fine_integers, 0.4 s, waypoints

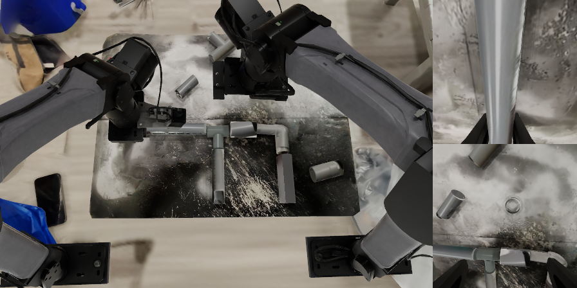R 329 -75 102, 15 11 -98, 0 -99 -12, 91. L 278 153 23, 1 0 -100, -100 0 -1, 25. Camera 56 -4 712, 26 -2 -97, -3 -100 2
32872,-7533,10197,-30173,138,-2257,9106,27765,15339,2290,-22185,22144,-204,2527

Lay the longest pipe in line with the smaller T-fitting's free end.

33311,-7564,10171,-30196,187,-2586,9200,27469,15536,1996,-22154,22258,88,0
